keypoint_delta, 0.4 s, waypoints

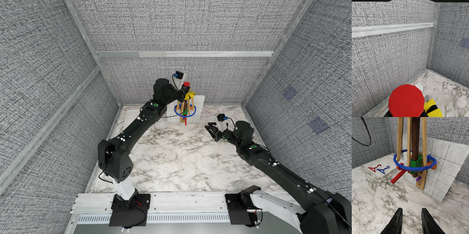R 184 544 389, -66 27 70, 73 0 68, 27. L 61 392 537, 71 7 70, 70 0 -71, 18. Camera 796, 0 77 64, 100 0 0

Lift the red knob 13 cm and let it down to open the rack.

R500500500503500503497500497 L501487503498504503504504496
